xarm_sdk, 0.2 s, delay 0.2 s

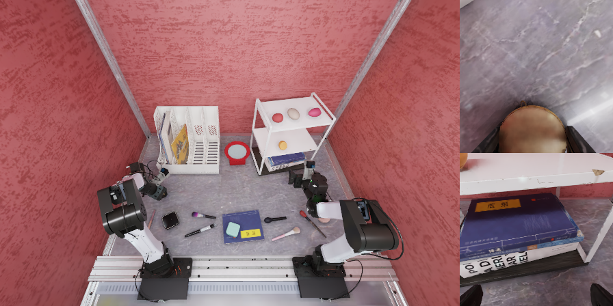R 400 -300 110, 95 1 -31, 1 -100 -1, 91. L 335 408 15, 29 -15 -94, -48 -88 -1, 55. Camera -110 58 884, 63 -1 -78, -1 -100 0
right.set_servo_cartesian([399.9, -300.5, 109.9, -178.4, -72.1, -0.8])
right.set_gripper_position(850)
left.set_servo_cartesian([335.1, 407.6, 14.5, -179.5, -19.3, -29.0])
left.set_gripper_position(511)

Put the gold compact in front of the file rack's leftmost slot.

left.set_servo_cartesian([342.3, 400.5, 19.8, -180.3, -22.0, -29.6])
left.set_gripper_position(363)
